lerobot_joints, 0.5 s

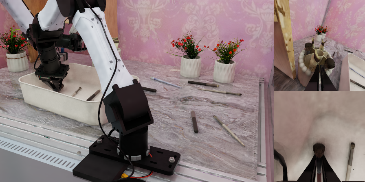R joints 64 129 96 -39 13 46, 253 120 18, 32 15 -94, 28 -96 -6, 14. L joints -8 119 61 42 55 -4, 468 96 132, 42 -89 -16, -84 -45 30, 4. Camera -438 -509 378, 84 38 -39, 41 -91 0
{"right_j1.pos": 63.8, "right_j2.pos": 128.8, "right_j3.pos": 95.6, "right_j4.pos": -39.2, "right_j5.pos": 13.3, "right_j6.pos": 45.9, "right_grip.pos": 15, "left_j1.pos": -8.3, "left_j2.pos": 119.3, "left_j3.pos": 61.4, "left_j4.pos": 41.9, "left_j5.pos": 55.3, "left_j6.pos": -3.7, "left_grip.pos": 4}

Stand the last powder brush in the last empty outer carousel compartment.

{"right_j1.pos": 55.5, "right_j2.pos": 116.7, "right_j3.pos": 98.5, "right_j4.pos": -46.3, "right_j5.pos": 8.0, "right_j6.pos": 29.8, "right_grip.pos": 0, "left_j1.pos": -8.4, "left_j2.pos": 120.1, "left_j3.pos": 61.2, "left_j4.pos": 39.4, "left_j5.pos": 55.1, "left_j6.pos": -3.4, "left_grip.pos": 5}
